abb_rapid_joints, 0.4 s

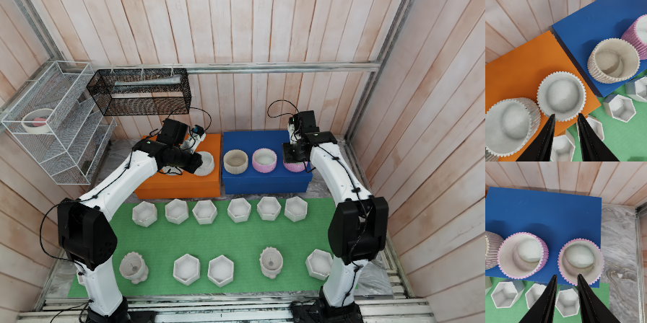R joints 8 105 98 -48 1 0, 474 -247 203, 57 6 -82, 10 -99 0, 31. L joints -23 110 102 -46 4 8, 462 94 195, 52 -29 -80, -53 -85 -3, 30. Camera -120 -64 885, 64 -1 -77, -3 -100 -1
T_ROB_R: MoveAbsJ [8.2,105.1,98.2,-47.9,1.0,0.4], vmax, fine, tool0;
T_ROB_R: g_MoveTo 31.2;
T_ROB_L: MoveAbsJ [-23.0,110.0,102.1,-45.6,4.3,8.1], vmax, fine, tool0;
T_ROB_L: g_MoveTo 30.0;

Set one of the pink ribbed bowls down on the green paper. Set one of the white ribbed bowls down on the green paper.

T_ROB_R: MoveAbsJ [9.1,110.9,108.1,-58.4,0.9,0.4], vmax, fine, tool0;
T_ROB_R: g_MoveTo 30.5;
T_ROB_L: MoveAbsJ [-24.0,115.9,112.7,-55.4,6.8,10.0], vmax, fine, tool0;
T_ROB_L: g_MoveTo 29.5;
